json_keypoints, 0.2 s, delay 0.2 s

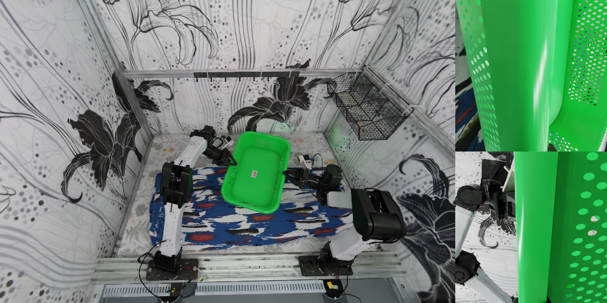R 334 -182 167, 36 93 -4, 20 -12 -97, 14. L 409 53 146, -15 -79 -59, -37 -51 78, 20. Camera -109 88 879, 63 -1 -78, -2 -100 0
{"right": {"points": [290.2, -293.2, 171.7, 330.7, -179.5, 183.6, 337.4, -183.6, 150.1]}, "left": {"points": [427.6, 148.0, 216.5, 401.7, 42.7, 161.4, 416.8, 63.0, 130.2]}}

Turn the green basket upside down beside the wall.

{"right": {"points": [327.2, -284.4, 208.3, 361.1, -169.3, 218.3, 372.8, -173.1, 202.5]}, "left": {"points": [422.7, 169.0, 261.2, 431.5, 63.5, 203.7, 444.5, 73.0, 191.8]}}
